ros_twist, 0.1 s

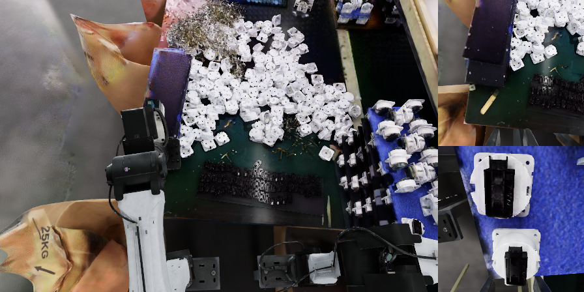R 5 -416 295, 8 2 -100, -17 -98 -3, 34. L 276 183 353, 55 -1 -83, -1 -100 0, 22. Camera -19 59 982, 43 -2 -90, -4 -100 0

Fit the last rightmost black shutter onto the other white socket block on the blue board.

right_twist: {linear: {x: 0.001, y: 0.033, z: 0.047}, angular: {x: -0.06, y: -0.18, z: -0.22}}
right_gripper: {position: 0.035}
left_twist: {linear: {x: 0.000, y: 0.000, z: 0.000}, angular: {x: 0.00, y: 0.00, z: 0.00}}
left_gripper: {position: 0.022}
